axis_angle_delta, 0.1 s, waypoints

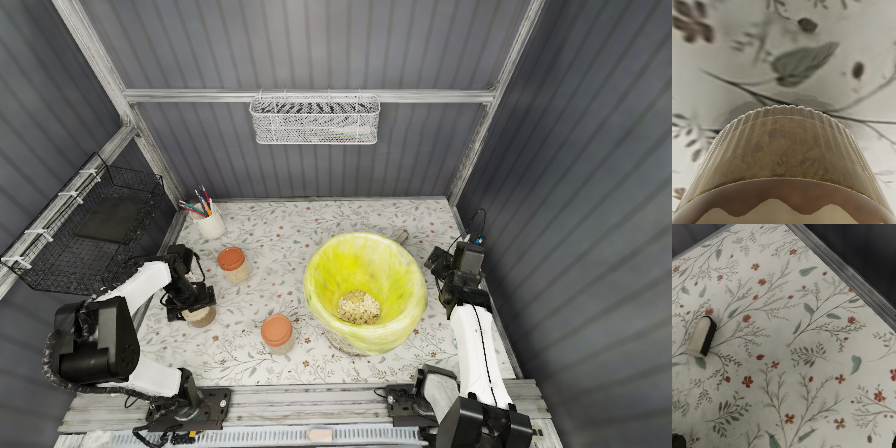R 304 -408 196, 74 -30 -60, -50 -84 -20, 94. L 237 338 53, -2 0 -100, 41 -91 -1, 82. Camera -130 -71 883, 65 -1 -76, -2 -100 0

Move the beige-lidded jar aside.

right position: 0.0 0.0 0.0
left position: 0.4 0.0 -0.6; rotation: -0.06 -0.74 -0.67 0.8; gripper: 6.6
